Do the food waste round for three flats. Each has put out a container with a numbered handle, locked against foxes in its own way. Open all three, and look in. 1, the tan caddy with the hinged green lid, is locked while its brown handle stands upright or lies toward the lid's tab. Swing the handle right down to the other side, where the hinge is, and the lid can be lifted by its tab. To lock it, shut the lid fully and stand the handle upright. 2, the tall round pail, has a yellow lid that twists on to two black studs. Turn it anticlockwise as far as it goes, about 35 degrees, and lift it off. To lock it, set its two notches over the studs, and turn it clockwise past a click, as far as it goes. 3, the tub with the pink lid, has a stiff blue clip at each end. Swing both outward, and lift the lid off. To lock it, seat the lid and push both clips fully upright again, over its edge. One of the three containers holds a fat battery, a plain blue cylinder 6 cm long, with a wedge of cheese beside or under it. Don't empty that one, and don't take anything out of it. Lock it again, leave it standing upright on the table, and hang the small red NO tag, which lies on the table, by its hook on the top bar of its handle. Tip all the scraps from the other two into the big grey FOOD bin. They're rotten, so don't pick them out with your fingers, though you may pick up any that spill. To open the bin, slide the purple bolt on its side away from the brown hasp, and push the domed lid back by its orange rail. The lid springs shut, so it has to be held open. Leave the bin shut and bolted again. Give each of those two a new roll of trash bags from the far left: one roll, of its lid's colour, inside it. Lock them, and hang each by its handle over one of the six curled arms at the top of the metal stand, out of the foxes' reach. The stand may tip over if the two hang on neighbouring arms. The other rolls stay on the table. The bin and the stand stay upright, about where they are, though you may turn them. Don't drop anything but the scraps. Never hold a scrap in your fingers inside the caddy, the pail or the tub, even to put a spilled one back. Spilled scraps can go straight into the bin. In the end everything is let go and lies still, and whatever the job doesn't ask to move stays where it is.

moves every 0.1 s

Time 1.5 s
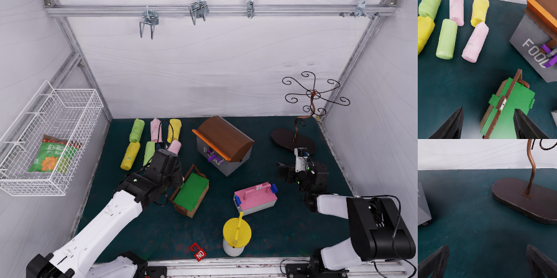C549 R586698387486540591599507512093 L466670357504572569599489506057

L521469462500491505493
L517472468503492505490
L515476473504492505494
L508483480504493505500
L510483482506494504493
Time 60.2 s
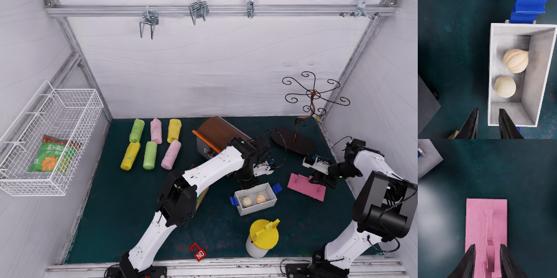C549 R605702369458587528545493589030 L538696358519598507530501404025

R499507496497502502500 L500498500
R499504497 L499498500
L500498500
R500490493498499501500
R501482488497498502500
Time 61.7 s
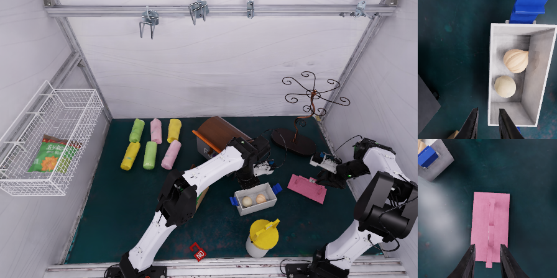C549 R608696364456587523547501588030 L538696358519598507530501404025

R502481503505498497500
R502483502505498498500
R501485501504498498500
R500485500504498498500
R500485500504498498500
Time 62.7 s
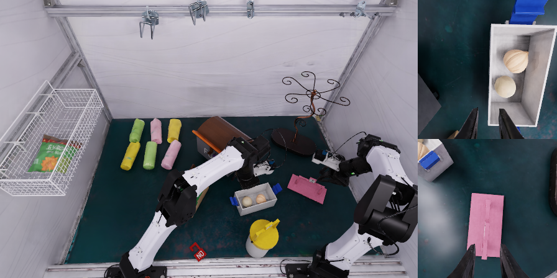C549 R609691365458587527546495589030 L538696358519598507530501404025

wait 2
L503506503501500499500
L507513505502500498500
L508519505
L506525503
L505527503500500500496
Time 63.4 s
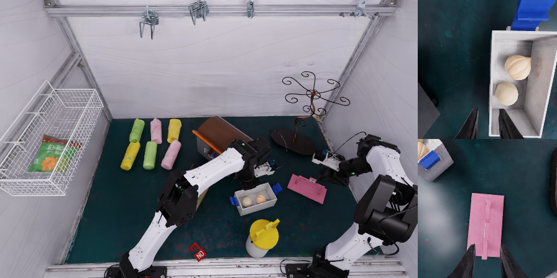C549 R609691365458587527546495589030 L540698359521597508529502404025

L504528503
L501528501499500502490
L497531498497500503492
L496528497497500504500
L496524497497500504500
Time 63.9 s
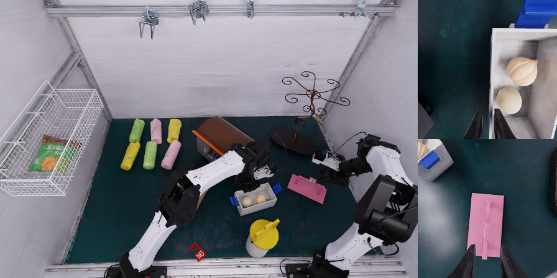C549 R609691365458587527546495589030 L540703359522597508529502404014

L498520499498500503500
L498520499498500503500
L498520499498499503486
L497520498498499503486
L497519499498499503500
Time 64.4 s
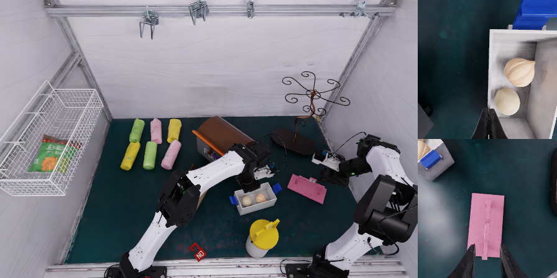C549 R609691365458587526546495589030 L541703359522597508529502404003

L497519499498499503500
L497518499498499503500
L497518499498499503500
L494511496497499505498
L491504494496499506498
L491497494496501505498
L492490495496502504498
R494501504497506498500 L485477497498504501498
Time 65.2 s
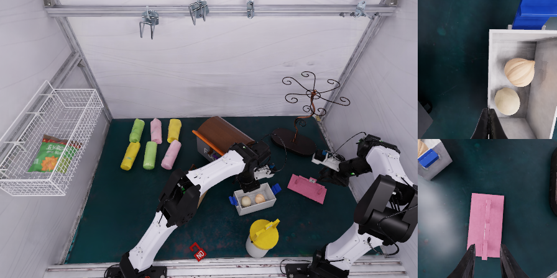C549 R609691365458587527546495589030 L540703359520598507529501404003

R489501507496512496500 L480466500499506498498
R488501508495515495500 L481463501500507495498
R484497510496519492494 L475452503501507493498
R483494513498522491494 L471444502502507492498
R483495513498521491500 L473447500502508492498
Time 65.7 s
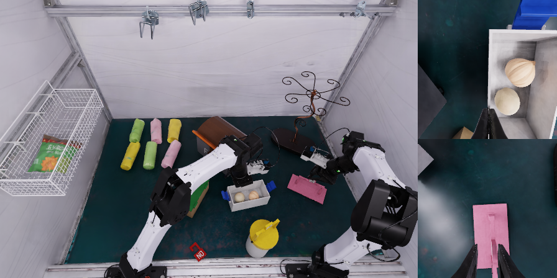C549 R600692368465590527558498581025 L532694360522597505522500402003

R481494515501523492495 L471449498503509492498
R481494516502524493495 L469453497502510492498
R477494516504525493500 L467454497502511493498
R474490518507525495495 L465453498503512492498
R473489519509526497495 L464453498504514491498
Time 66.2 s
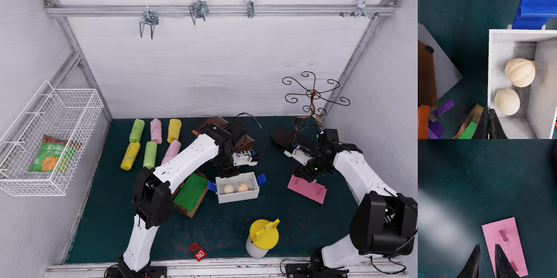C549 R586692370476592532574496568017 L520681361528596506512502401003

R474488520510526498500 L464455495505514491498
R472486521512525501495 L464456496507516489498
R471485521514525503495 L464457497508517489498
R472483520515524505500 L467459499509517488498
R471481520515523507500 L467461501511517487498
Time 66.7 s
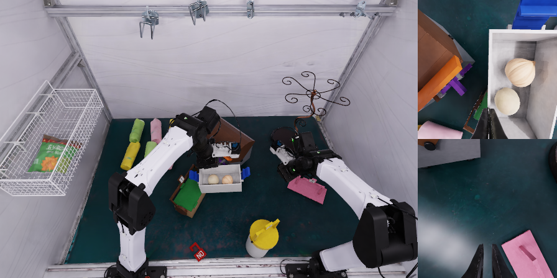C549 R570691372481588543586494550011 L505669363537592509498510401003

R470479520516523509500 L466465500512518487498
R474480519515521509500 L470468499512516488498
R471479518516521512495 L473468504514515487498
R469476518516521514495 L476470508516514486498
R476477517515518512500 L484474507514511488498
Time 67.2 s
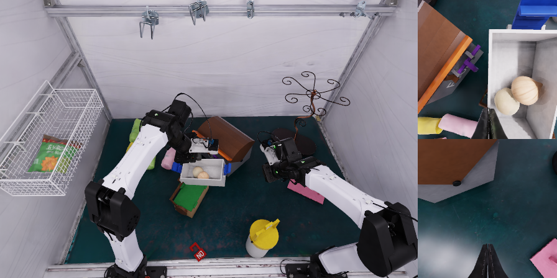C549 R555690372479582553594501535003 L491662366547587514487523404003

R473475517515518515496 L486476509514509488498
R470474516516519518500 L489477510515508488498
R478475515514517515500 L494479506512506489498
R473473513514516517500 L491481505509502492498
R471470514515517520500 L491483503507500493498
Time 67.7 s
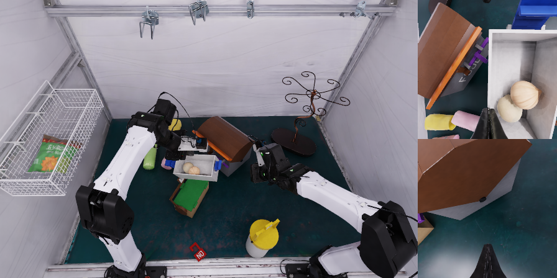C549 R543688372474574562596515522000 L485661370553583520484532407003

R467470511515518524500 L493484500505500494498
R462470509514518527500 L496484499505500494498
R464468509513518528500 L500483498505501495498
R466467510512518529500 L502483497504502495498
R478472512510515522500 L502483498504502495498
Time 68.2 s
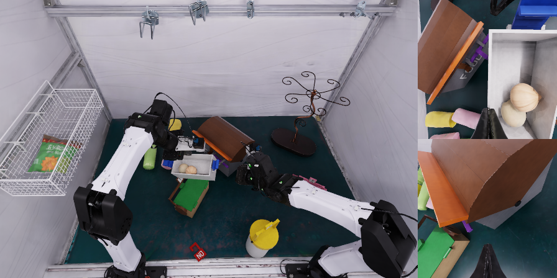C549 R528684370464562570591539512000 L483662370553582521485533407003

R482477511509514521500 L502483498504502495498
R483481510508512519500 L502483498504501495498
R484483508507511517500 L501485498503501496498
R484484506506509515500 L501490500502500497498
R487483507506509514500 L501496501
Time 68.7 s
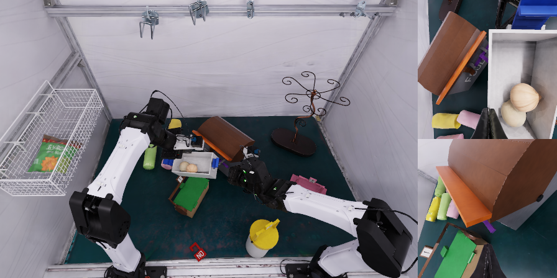C549 R521682369459555573584554507000 L483657370557579523485537408003

R489484507506508512500
R492486507506508510500
R494489507506507507500
R496491506505506505500
R496493506505505503500
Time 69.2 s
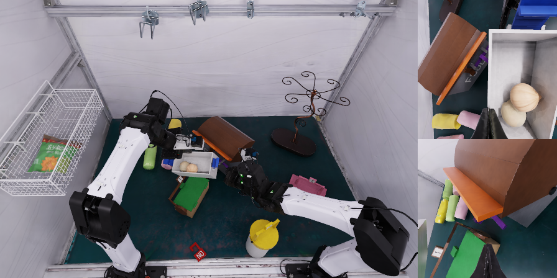C549 R517682367457551574580560505000 L483657370557579523485537408003

R497494505505504502500
R499493506505504502500
R500491508505505502500
R501490509506505503500
R501489509506505503500
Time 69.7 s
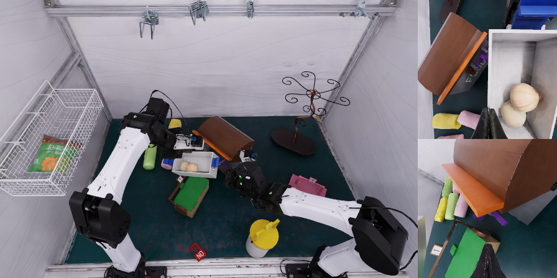C549 R516683366456552574580560505000 L484657370557579523486537408003

R501489509506505503500
R501489509506505502500
R500490508505504502500
R500493506503503501500
R500494504502502501500
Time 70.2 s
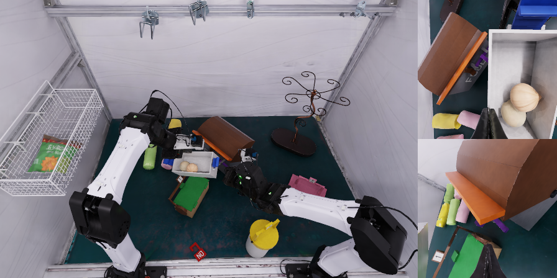C549 R517681368458548577579561505000 L484657370557579523486537408003

R499496502
R499496501
R498497500
R499498500
R499498500
R499498500
R499498500
R499498500
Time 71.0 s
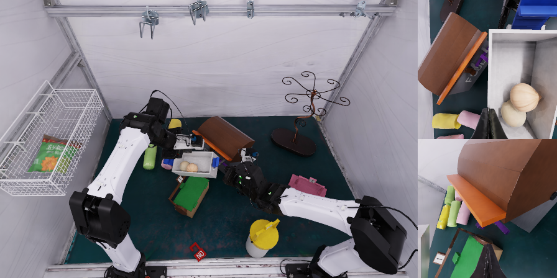C549 R517680369459547578579561504000 L484657370557579523486537408003

hold
hold
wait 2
L486502508502498504498
L473503515505496507498
L470503516506495508498
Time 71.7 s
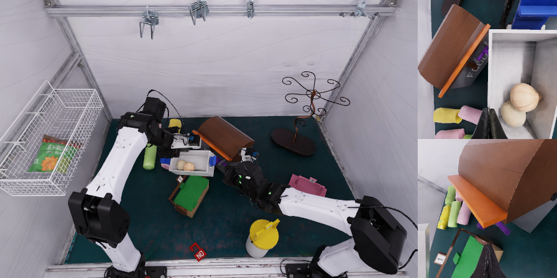C549 R516680369459547578579562504000 L481657371555579525488537408003

L465502517506495509498
L464501517506495509498
L470500515506496508498
L467500515506496509498
L465499515506495509498
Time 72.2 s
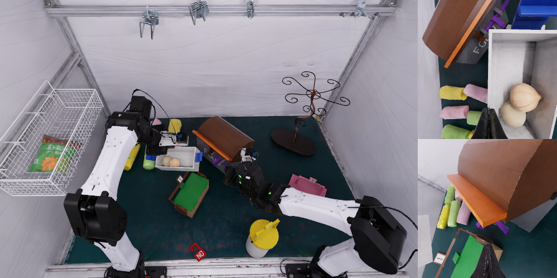C549 R516680369459547578579561504000 L466659377544583534493541409003

L471499513505496508498
L466500512504495509498
L464501512503495510498
L469500510503495509498
L466506507500493510498
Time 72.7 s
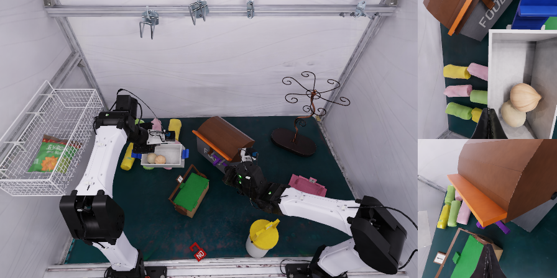C549 R516680369459547578579561504000 L453659380533585541498544410003

L464514504496492511498
L471513503496494509498
L471522499491493508498
L474530495487492507498
L476537491483490507498
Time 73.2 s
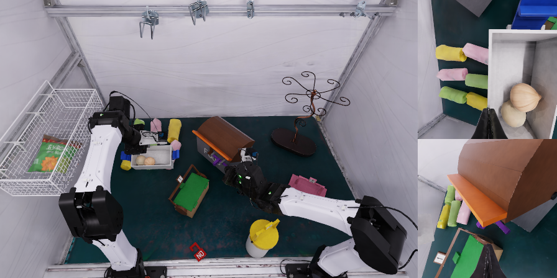C549 R516680369459547578579561504000 L443663381523589540503540408003

L477541487480489506498
L479542484479489506498
L479542482478489506498
L482542482479492505498
L485542483480494503498
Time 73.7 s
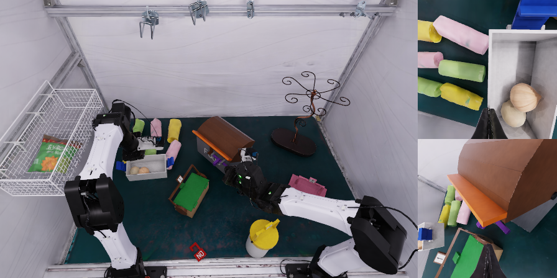C549 R516680369459547578579561504000 L435676379514596525513523404003

L493544487481501500498
L499545491482507498498
L507540498487513495498
L514534503492517492498
L514528506496514492498
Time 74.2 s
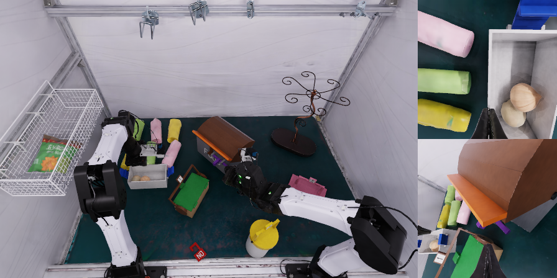C549 R516680369459547578579561504000 L434691379517598508508507401003

L512526507498511494498
L509526505498508496498
L507528501497506497498
L507528494495504497498
L507527489493503497498
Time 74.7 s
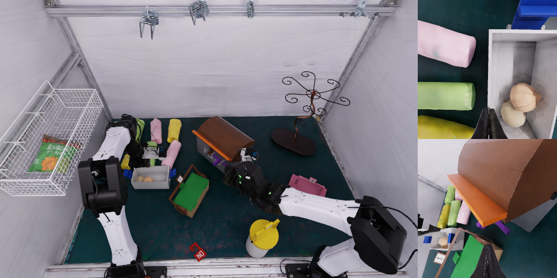C549 R516680369459547578579561504000 L436699382521597508502508400003

L507520489493503498498
L506514491494503498498
L506511492495503498498
L506510491494503498498
L506509490494503498514
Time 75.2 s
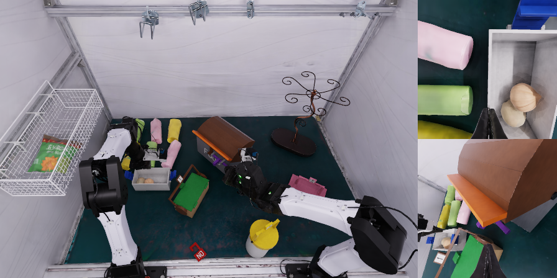C549 R516680369459547578579561504000 L436701382521597508501508400004

L506509490494503498514
L505508490494502498511
L503507491495502499500
L501505492496501500500
L501503494497501500500
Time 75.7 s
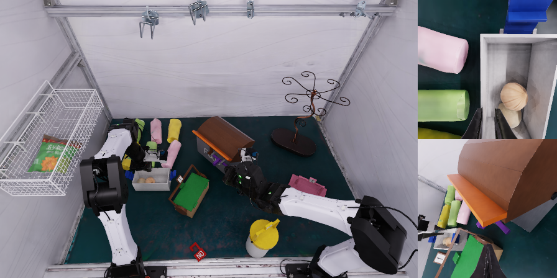C549 R516680369459547578579561504000 L437703381523597505500506400015

L499509496497500502500
L497515497497499503500
R495502507501500501500 L498518496496499503500
R491504514501499501500 L499521495495500503500
R488508518 L499520495495500503500
R488513519 L499520495495500503500
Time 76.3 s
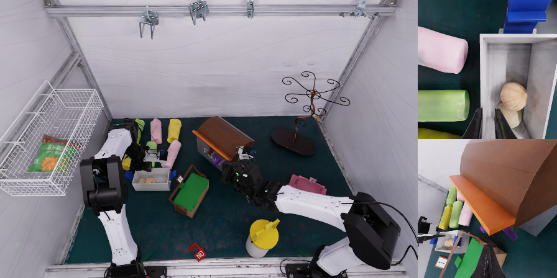C549 R514681371458547578578562505000 L437703381523597505499506400016

R492515517500498498500 L499520495495500503500
R494515516499498497500 L499520495495500503500
R502502514498497496500 L499520495495500503484
R511490513497497496500 L499520495495500503484
R518482515498497497500 L499521490493500503500
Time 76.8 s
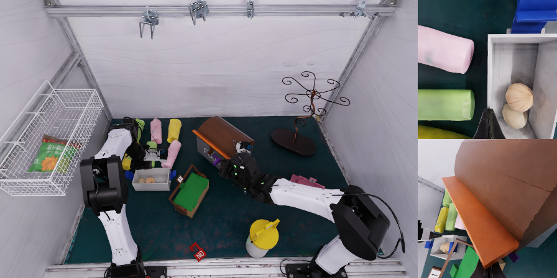C549 R513683377458549576579561505000 L437702383523597508499509400000

R521478516499497497500 L498521487492500503500
R525473521 L498521487492500503500
R526472525503499499500 L499521487491500503500
R527473527504499500500 L501507484490500503500
R527473528505499501500 L502494481489501502500
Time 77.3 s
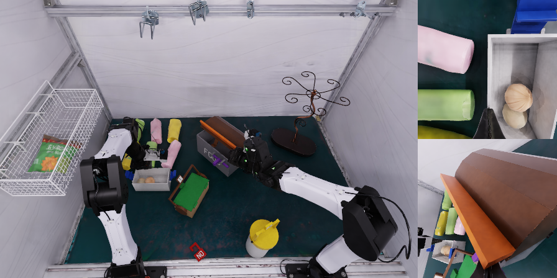C549 R522676385456552574580560504000 L437702382523597507499507400000

R527476529506499501500 L507483491493502501500
R527479530506499501500 L511474506500504500500
R519485523506499501500 L508473515506503500500
R518491523505499500500 L511471523510504499500
R519498523504499499500 L515471526512506497500
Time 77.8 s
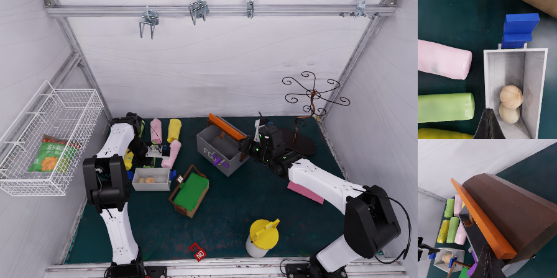C549 R531670393455548575578562507000 L441696383524597503495505400000

R517500522503500499500 L514473526512505497500
R517503523503501499500 L518470527513506496500
R515507520 L520467526514507496500
R515510520 L522464529515507496500
R515511520 L525460528516508495500
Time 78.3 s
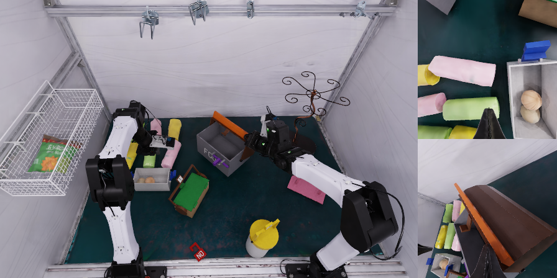C549 R537670400455547576578563507000 L448686391529594514487519403000

R514512518502501498500 L526459527516508495500
R513512517 L525460524515508495500
R514513516501502498500 L525459522516508495500
R515515515500503498500 L525460520516508495500
R515515514500503498500 L523462518515507495500
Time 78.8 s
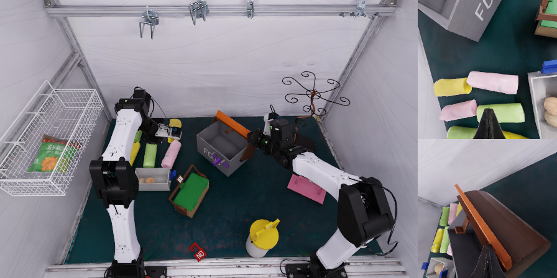C549 R541672404456546577578563507000 L457673398537589525478535409000

R511513511500503498500 L520465516514507496500
R509511509 L517470514512505497500
R507510507 L514474512511504497500
R506510507 L512477511510503498500
R506510507 L510478511509503498500
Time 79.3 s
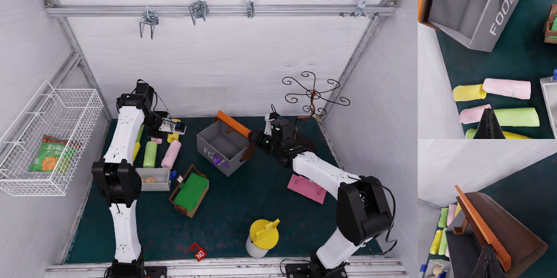C549 R542672405457546577578563506000 L463666401541586530474543414000

R506510507 L508479511509502498500
R506509506 L507480511509502498500
R505507503 L507481510509501499500
R503505501 L508479511510501499500
R501504499 L507480511509501499500
